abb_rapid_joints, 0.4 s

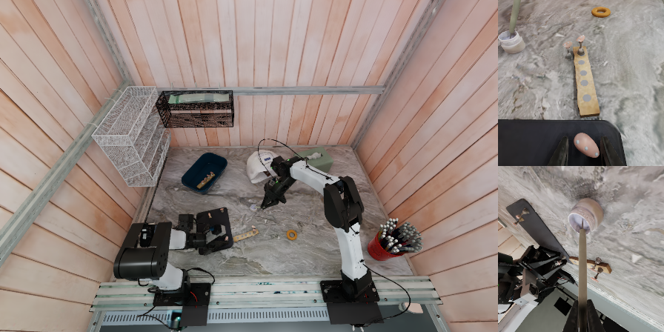R joints 27 127 102 -69 -46 34, 310 -5 91, -38 61 -69, -27 -79 -55, 7. L joints 1 88 14 5 61 67, 195 161 17, 18 -87 -46, -98 -21 0, 29. Camera -113 62 871, 64 -1 -77, -2 -100 0
T_ROB_R: MoveAbsJ [27.5,126.6,102.0,-69.1,-46.0,34.2], vmax, fine, tool0;
T_ROB_R: g_MoveTo 7.0;
T_ROB_L: MoveAbsJ [1.0,88.1,14.4,4.5,60.9,67.0], vmax, fine, tool0;
T_ROB_L: g_MoveTo 28.6;

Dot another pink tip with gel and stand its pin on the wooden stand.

T_ROB_R: MoveAbsJ [27.5,126.2,103.9,-71.7,-45.9,34.2], vmax, fine, tool0;
T_ROB_R: g_MoveTo 0.0;
T_ROB_L: MoveAbsJ [0.7,88.1,14.1,4.9,60.8,66.6], vmax, fine, tool0;
T_ROB_L: g_MoveTo 0.0;
